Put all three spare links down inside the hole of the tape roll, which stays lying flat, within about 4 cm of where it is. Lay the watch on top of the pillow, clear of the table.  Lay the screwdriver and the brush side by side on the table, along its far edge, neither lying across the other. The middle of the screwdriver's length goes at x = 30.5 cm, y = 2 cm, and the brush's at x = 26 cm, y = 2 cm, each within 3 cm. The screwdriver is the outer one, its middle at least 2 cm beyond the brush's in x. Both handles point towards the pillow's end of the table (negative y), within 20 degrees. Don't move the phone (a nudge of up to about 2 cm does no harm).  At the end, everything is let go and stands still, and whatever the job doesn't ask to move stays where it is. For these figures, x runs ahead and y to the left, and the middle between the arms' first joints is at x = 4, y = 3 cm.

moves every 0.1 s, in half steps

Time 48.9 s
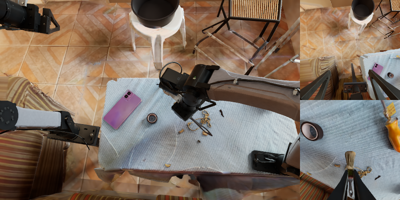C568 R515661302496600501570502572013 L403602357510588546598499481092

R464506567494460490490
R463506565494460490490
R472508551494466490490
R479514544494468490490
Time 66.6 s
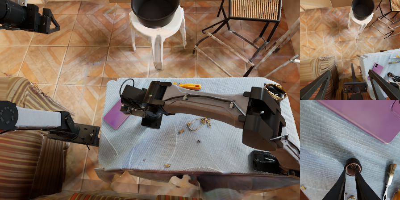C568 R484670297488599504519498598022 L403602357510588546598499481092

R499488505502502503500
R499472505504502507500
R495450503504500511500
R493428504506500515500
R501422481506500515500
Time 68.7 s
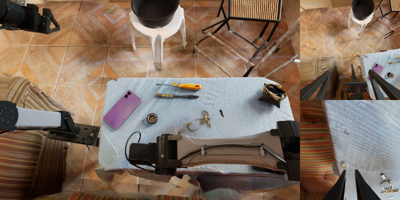C568 R497668258497600501508500600022 L403602357510588546598499481092

R504480475503502505500
R505484481502500503500
R503486485
R504490486501498502500
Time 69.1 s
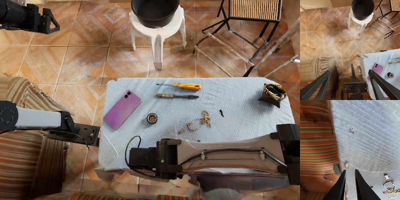C568 R497669256498600500508500600022 L403602357510588546598499481092

R505494485500498500500
R505498485500496496500
R505502485499494491500
R505500485499494491500
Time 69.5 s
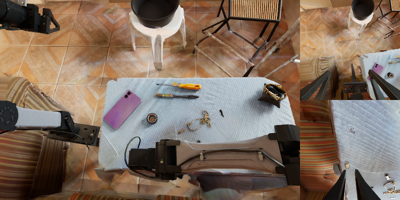C568 R497670256499600500507500600022 L403602357510588546598499481092

R506496487499494494500
R509490488500496496500
R508488486
R508488486
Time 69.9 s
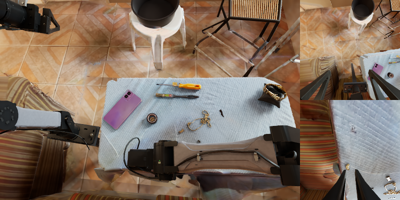C568 R497670255501600500506500600022 L403602357510588546598499481092

R506488490
R503490494
R502492499
R500494500
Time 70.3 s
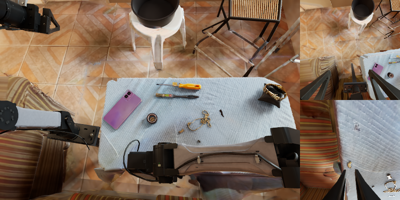C568 R498670254502600500505499600022 L403602357510588546598499481092

R498494501
R497494499
R497496499
R498496501
R498496501
R497496499
R498496501
R498496501
R498496501
R498496501
R497496499
hold
R498496501
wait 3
R502506496
R506516494
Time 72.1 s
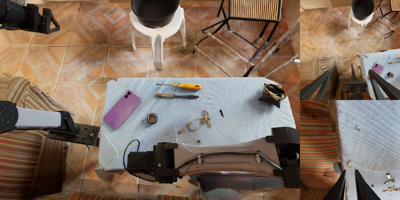C568 R498669254502600500505499600022 L403602357510588546598499481092

R509522492
R509530492
R506534494
R501534497
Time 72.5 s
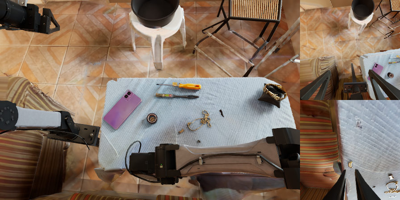C568 R499671254502600500504500600022 L403602357510588546598499481092

R501534497
R503534498
R503534498
R503534498
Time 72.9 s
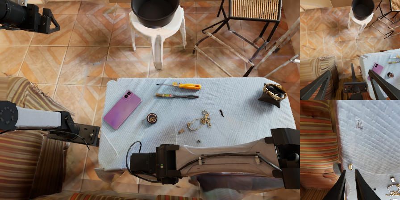C568 R498672254500600500504500600022 L403602357510588546598499481092

R503530498
R506530499
R508530498
R508530498
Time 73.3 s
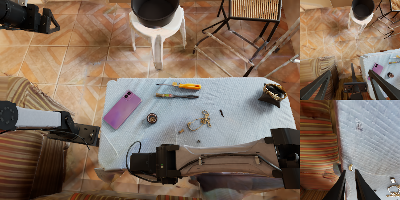C568 R498672254500600500504500600022 L403602357510588546598499481092

R508528498
R506524499
R503520498
R502516499
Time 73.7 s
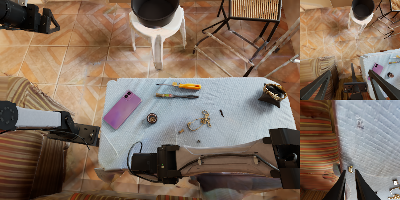C568 R499674254500600500505500600022 L403602357510588546598499481092

R503514498
R504512500
R504510500
R504506500
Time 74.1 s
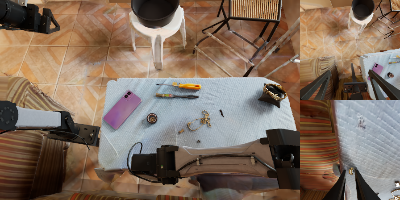C568 R499675253500600500505500600022 L403602357510588546598499481092

R503504501
R503504501
R503504501499498498479
R503504501499498498479
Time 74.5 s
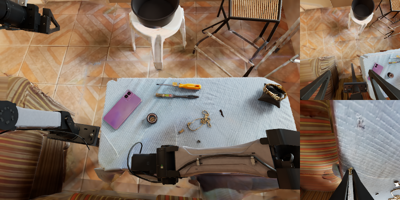C568 R499675254500600501505499600009 L403602357510588546598499481092

R503504498499498498492
R503504498499498498492
R503504498499498498492
R503504498
R502504499
R502504499
R502504499
R502504499
R502504499
R503504498
R503504498
R502496499
R503490501
R502474499
R503460498
R499436510
R493414520
